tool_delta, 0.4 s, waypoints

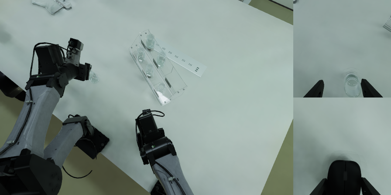R 14 650 41, -6 97 22, 98 2 19, 55. L -277 569 334, 7 73 68, 97 12 -23, 63. Camera 698, 0 95 31, 100 0 0

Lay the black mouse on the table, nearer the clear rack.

R498503502497500500489 L494508504495499502499
